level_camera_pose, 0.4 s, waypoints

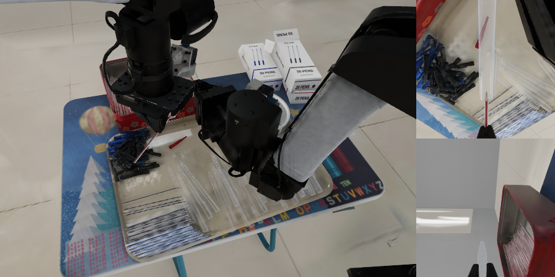R -4 378 434, -42 4 91, 4 100 -2, 9. L -67 365 320, -1 100 0, 91 1 -42, 2. Camera 491, 3 78 63, 100 -4 0
R499594358458504591504600498009 L483591330499600500591501458002

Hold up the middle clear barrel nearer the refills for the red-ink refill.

R499594358458504591504600498000 L484591332499600500590501457000
